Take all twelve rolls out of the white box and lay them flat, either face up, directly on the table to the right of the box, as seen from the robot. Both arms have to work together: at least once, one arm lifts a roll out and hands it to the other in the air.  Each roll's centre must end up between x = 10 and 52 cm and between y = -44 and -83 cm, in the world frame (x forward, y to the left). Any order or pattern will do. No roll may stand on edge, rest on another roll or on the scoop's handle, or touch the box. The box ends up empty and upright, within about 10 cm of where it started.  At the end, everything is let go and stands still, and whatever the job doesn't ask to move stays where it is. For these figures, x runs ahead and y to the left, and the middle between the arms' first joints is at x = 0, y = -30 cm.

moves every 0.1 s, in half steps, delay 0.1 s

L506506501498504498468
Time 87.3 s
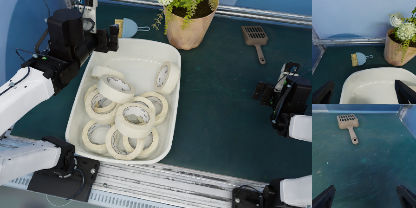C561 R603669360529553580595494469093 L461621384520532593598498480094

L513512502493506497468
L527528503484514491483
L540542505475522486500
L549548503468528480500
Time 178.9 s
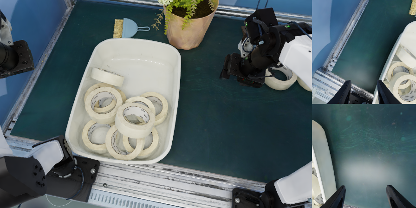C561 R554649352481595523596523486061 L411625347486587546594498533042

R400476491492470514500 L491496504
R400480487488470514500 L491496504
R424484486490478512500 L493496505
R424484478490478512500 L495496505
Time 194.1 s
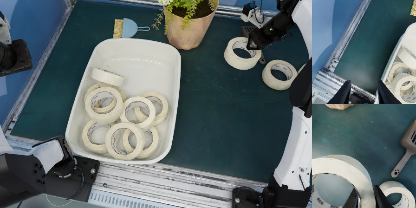C561 R584658394482594528584500555021 L410625347484587546594499533042

R541558525491496496490
R531556512491496496490
R521550504491496498490
R517542505493498497490
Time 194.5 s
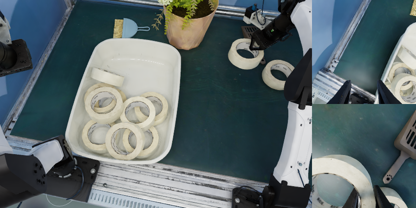C561 R589665397483595525583501556021 L410625347484587546594499533042

R516538507
R516530509
R516530509
R513534506496500499490
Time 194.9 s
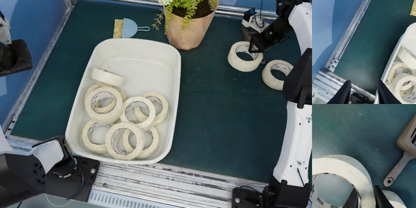C561 R589668398483595525583500556021 L410625347484587546594499533042

R513538502
R510542500492500500490
R510538498494500499490
R510536498494500499490
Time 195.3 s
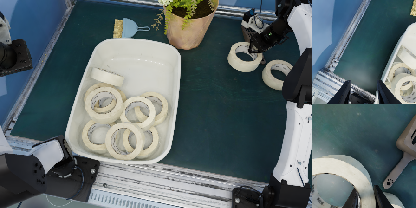C561 R590670399483596524583501556021 L410625347484587546594499533042

R510528498
R510524498
R509524496
R509524496494500499490
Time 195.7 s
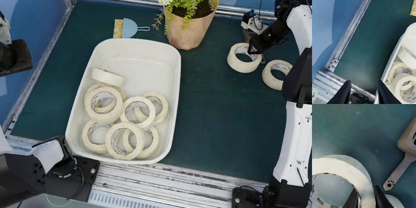C561 R590671399483595525583500556021 L410625347484587546594499533042

R509524494494500499490
R509524494494500499490
R509524494494500499490
R509524494494500499490
R509522494494500499490
R509522494494500499490
R507518495
R504510497
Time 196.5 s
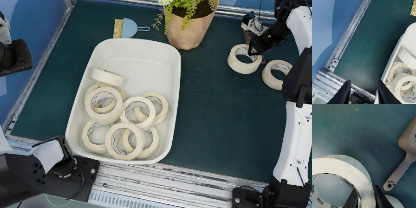C561 R590673399483596523583501556021 L410625347484587546594499533042

R502508498
R502508498
R502506498
R502506498
R502506498
R502506498
R502506498
R502506498
hold
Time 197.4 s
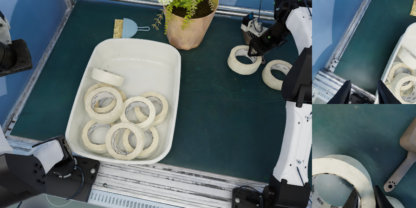C561 R591674398483596522583501556021 L410625347484587546594499533042

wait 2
R502504500
R502512500502500502490
R502516500503500504490
R500520500
R499504504509498504490
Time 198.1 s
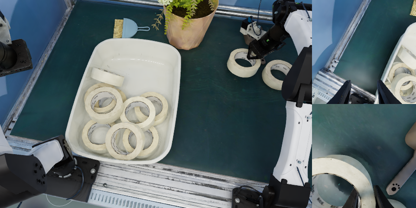C561 R591678397483597520583503556021 L410625347484587546594499533042

R496500511511498504490
R494494509511498504490
R494482513513498504490
R494482513513498504490
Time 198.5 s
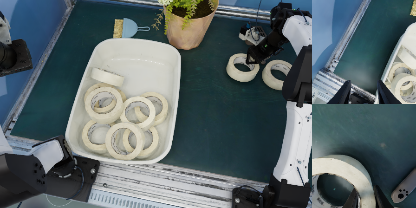C561 R592683396482596520583504556021 L410625347484587546594499533042

R494486513513500504490
R495490515511500502490
R500500500500500500490
hold
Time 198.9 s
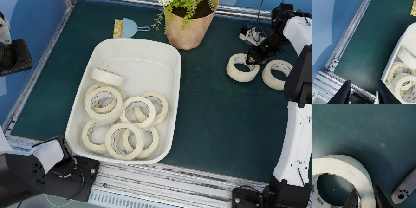C561 R592683397482596521582503556021 L410625347484587546594499533042

hold
hold
R498500498500500500517
R498498498500500500517
R498500500500500500515
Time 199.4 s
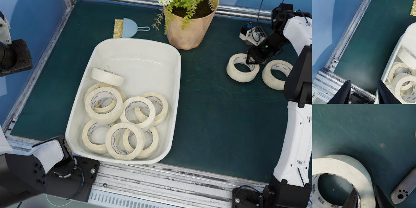C561 R592683396482596521583503556036 L410625347484587546594499533042

hold
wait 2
R498494500
R500486502
R500466502
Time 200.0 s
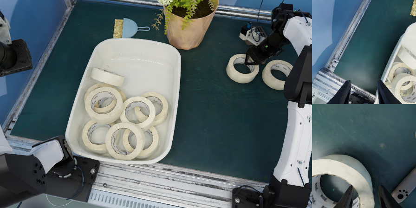C561 R592682396482596521583503556036 L410625347484587546594499533042

R501448504
R499432496
R497424486
R494426458490500502500
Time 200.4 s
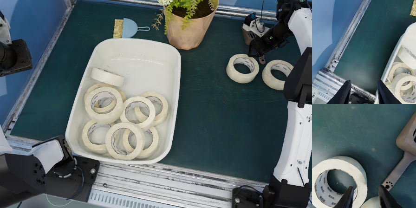C561 R592670400483595526583500556037 L410625347484587546594499533042

R494430438488500502500
R492430406488500502500
R492406392
R494400393
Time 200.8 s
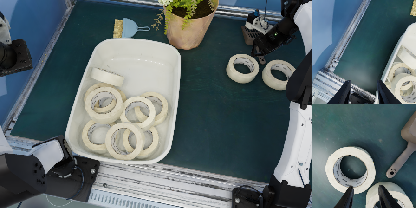C561 R591664387481597517583506556037 L410625347484587546594499533042

R495410409510500500500
R494438418508500500500
R496468448
R492478447
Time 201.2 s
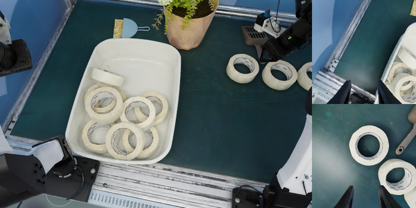C561 R590652373482597518583505556037 L410625347484587546594499533042

R488480437506498501500
R484476417506498499500
R489466445510498500500
R474472458511496496500
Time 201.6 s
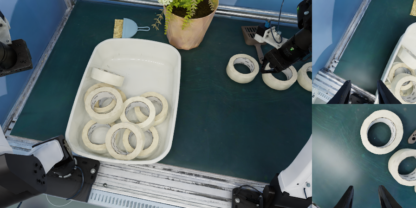C561 R588651362481597517583506556037 L410625347484587546594499533042

R454488460507494493500
R456500462501496494500
R439494481502496489500
R435492500504498487500
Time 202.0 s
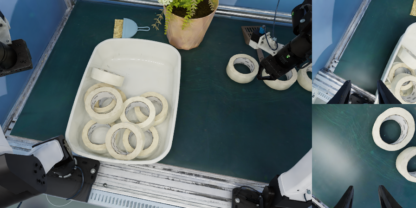C561 R581650357483597517580504560037 L410625347484587546594499533042

R425496502501498485500
R419496501503498485500
R421496503505500483500
R424496506505502483500
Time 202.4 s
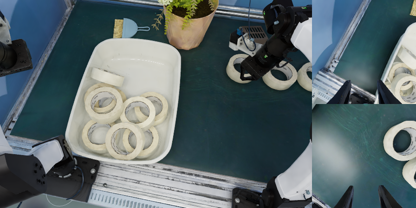C561 R567651356489598515576499565037 L410625347484587546594499533042

R449494510506504487500
R451496509508504488500
R443500503508504486500
R429500501509502484500
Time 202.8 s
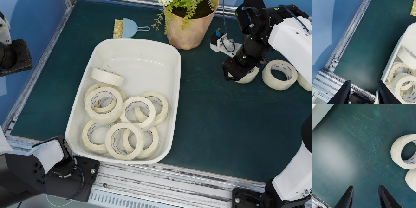C561 R558650356494598516574494567037 L410625347484587546594499533042

R438500504508500488500
R443498501510502490500
R443496499512504490500
R430494497514504489500
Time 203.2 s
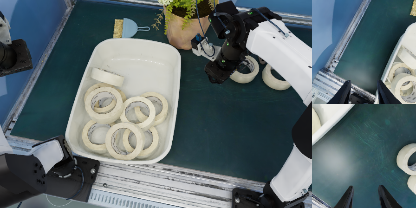C561 R546651354500598519571487569037 L410625347484587546594499533042

R439494499513502491500
R440496495513502493500
R442496493515504491500
R431494489517502491500
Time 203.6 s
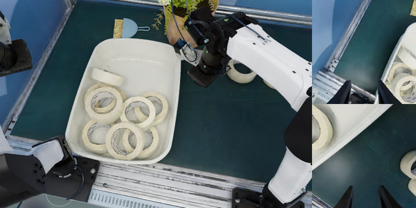C561 R535651351502598522568483572037 L410625347484587546594499533042

R439494491515502493500
R442494487515502495500
R444492484518504497500
R433490482522502496500
